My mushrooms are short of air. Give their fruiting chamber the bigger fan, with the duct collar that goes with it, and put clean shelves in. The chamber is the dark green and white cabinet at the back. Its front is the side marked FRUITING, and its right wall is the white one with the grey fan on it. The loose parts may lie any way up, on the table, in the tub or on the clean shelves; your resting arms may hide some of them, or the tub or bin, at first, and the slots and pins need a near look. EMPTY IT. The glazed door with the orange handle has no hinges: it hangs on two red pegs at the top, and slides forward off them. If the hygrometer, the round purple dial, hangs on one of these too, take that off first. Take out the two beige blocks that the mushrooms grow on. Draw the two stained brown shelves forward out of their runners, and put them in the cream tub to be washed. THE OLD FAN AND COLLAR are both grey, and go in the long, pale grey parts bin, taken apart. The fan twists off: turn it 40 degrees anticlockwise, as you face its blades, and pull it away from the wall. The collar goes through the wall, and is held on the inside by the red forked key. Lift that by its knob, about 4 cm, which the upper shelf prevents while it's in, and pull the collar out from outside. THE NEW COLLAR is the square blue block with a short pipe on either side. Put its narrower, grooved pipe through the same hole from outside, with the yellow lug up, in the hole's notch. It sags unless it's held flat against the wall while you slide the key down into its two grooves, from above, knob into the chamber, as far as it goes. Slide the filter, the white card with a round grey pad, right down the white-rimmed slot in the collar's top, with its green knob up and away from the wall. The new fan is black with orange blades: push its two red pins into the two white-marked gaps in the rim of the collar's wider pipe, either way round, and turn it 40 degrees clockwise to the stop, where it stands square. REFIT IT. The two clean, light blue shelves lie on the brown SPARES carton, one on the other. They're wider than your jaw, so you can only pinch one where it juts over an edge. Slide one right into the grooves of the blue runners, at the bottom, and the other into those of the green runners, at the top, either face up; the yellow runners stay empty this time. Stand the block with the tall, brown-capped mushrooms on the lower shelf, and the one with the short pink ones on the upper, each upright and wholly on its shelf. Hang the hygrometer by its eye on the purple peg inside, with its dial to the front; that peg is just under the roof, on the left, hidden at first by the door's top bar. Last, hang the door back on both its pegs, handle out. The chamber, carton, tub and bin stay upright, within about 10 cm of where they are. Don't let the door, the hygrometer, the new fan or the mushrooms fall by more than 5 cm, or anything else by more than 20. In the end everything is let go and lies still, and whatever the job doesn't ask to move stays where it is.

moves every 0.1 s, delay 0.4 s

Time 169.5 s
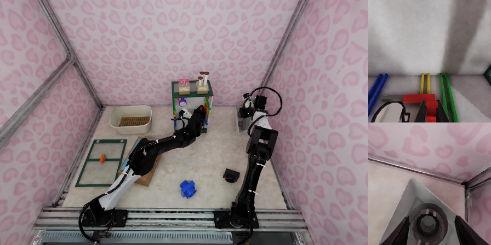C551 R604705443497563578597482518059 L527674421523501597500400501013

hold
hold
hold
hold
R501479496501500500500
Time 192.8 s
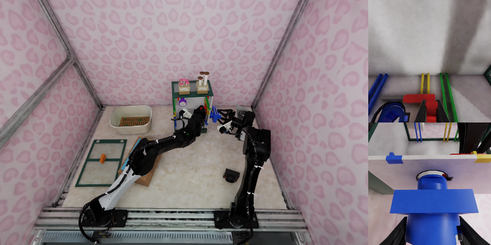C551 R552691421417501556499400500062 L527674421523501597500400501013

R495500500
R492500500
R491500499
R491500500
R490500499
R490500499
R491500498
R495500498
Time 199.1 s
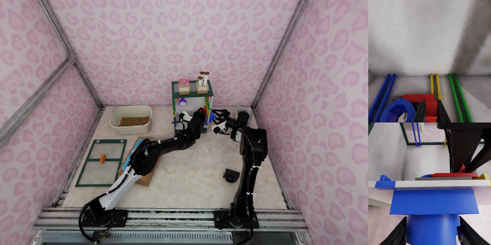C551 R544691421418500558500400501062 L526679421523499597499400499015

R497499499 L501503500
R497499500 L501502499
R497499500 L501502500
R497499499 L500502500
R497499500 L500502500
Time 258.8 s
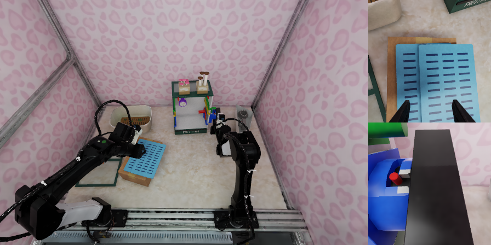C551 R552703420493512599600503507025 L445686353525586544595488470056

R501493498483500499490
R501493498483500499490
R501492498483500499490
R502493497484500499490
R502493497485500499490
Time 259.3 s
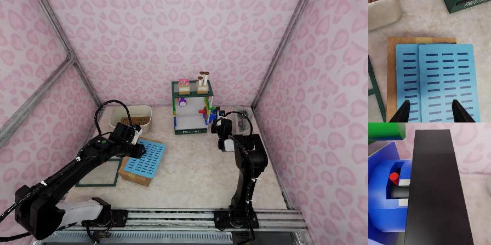C551 R552702417493534594600503507025 L445686353525586544595488470056

R502494497486500499490
R503495496487501499490
R503495496488501499490
R504496496488501499490
R504497497491501499490
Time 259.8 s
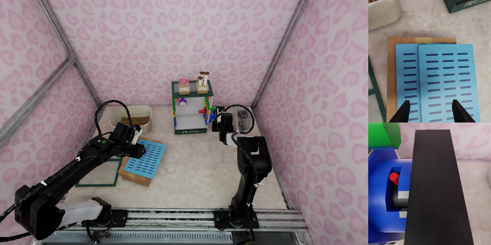C551 R552702415493552585600503507025 L445686353525586544595488470056

R503497498494501499490
R503497499497501499490
R503497499
R503497499
R503497500
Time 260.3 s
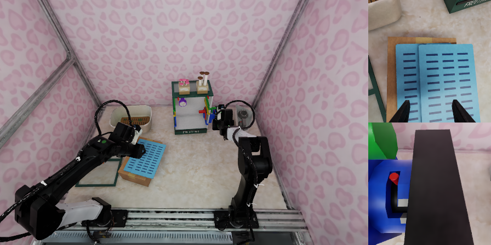C551 R552701414493562578600504506025 L445686353525586544595488470056

R503498500
R503498500
R503498501
R503498501
R503498501
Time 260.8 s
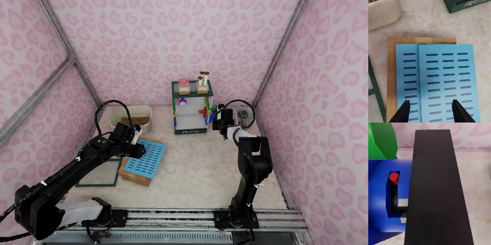C551 R552701414493564577600504506025 L445686353525586544595488470056

R503498501
R503498501
R503498501
R502498501
R502498501
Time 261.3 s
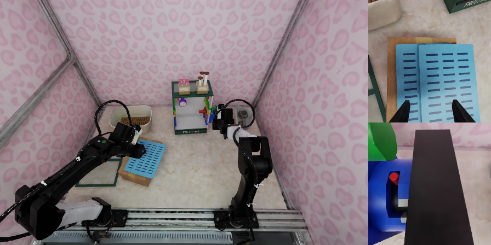C551 R552701413493564576600504506025 L445686353525586544595488470056

R502498501
R502498501
R502498501
R502498501
R502498501
R502499501
R502499501
R502499501
R502499501
R502499501
R502499501
R501499501499500499490
R501499501497500499490
R501499501
hold
R500500502499501501514
R500500502500501501513
R499500502500500501511
R499504500
R499504500
R499504500
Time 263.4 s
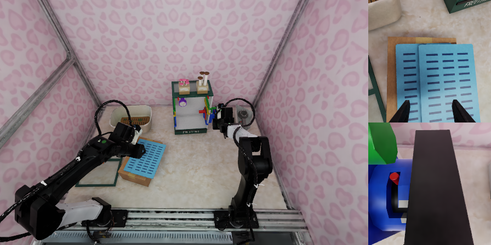C551 R553700413494566575600502506031 L445686353525586544595488470056

R500500495
R501496489
R501488478
R502481468499498500500
R502487468502490498500
R502502472502483496500
R500522476502477494500
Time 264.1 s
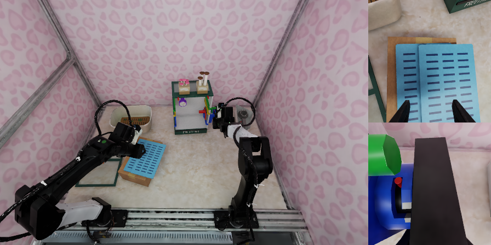C551 R553698413494565575600503506037 L445686353525586544595488470056

R495530480503474493500
R487525480506472493500
R483515482510471493500
R480510481512470493500
R479508480513471493500
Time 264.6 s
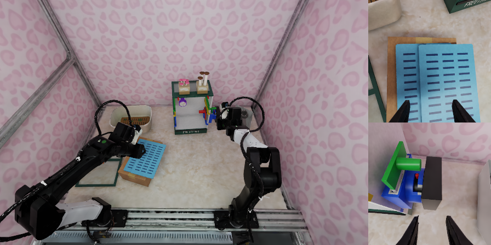C551 R554689406485558580598500518037 L445686353525586544595488470056

R477510478513471493500
R476511477514472493500
R475512476514472493500
R476512475515473494500
R474512474515473494500
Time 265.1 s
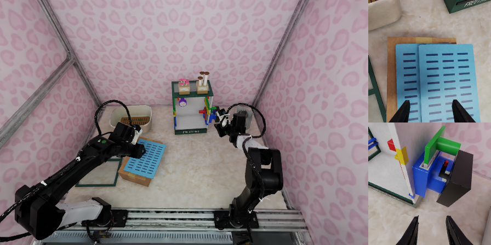C551 R550692401464550579588489547037 L445686353525586544595488470056

R473514472515473494500
R472515472515474494500
R472518471515474495500
R472520470515475495500
R472523470514475495500
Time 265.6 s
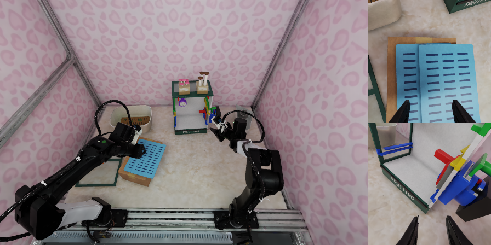C551 R542692396444538574568470567037 L445686353525586544595488470056

R471526469514476495500
R469526468514476496500
R469526467514476496500
R469524467514477496500
R470523467515477497500
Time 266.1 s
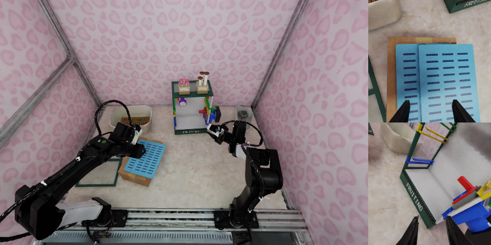C551 R534690390428525565546448572037 L445686353525586544595488470056

R470524466515478497500
R470526466515478498500
R470525465515479498500
R470524465516479498500
R470523464516480498500
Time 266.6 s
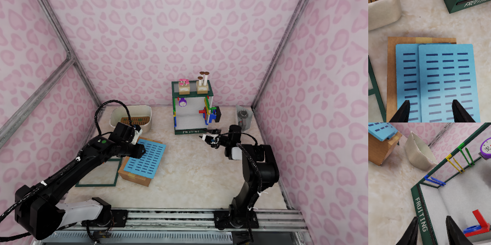C551 R523690383414515549524427564037 L445686353525586544595488470056

R470523464516481499500
R470524464515481499500
R469524464515482499500
R469523465516482499500
R466522465516483500500
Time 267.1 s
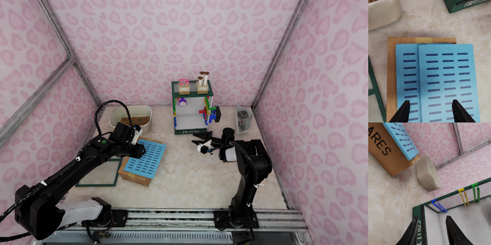C551 R511691375405506529508411545037 L445686353525586544595488470056

R465522466516483500500
R464520468516485501500
R468518472514487501500
R473519476511490500500
R478519484505492499500
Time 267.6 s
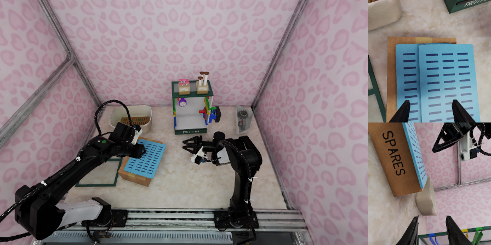C551 R497693365400501507501402520037 L445686353525586544595488470056

R482520490500493498500
R485522494497494497500
R487524494494495496500
R489525493493496495500
R490526493491496495500
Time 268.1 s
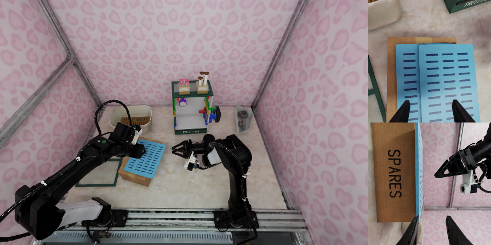C551 R484692357401497490503400496037 L445686353525586544595488470056

R491527494490496494500
R491528494489497494500
R492528494489497494500
R495529494489498494500
R497529495489499494500
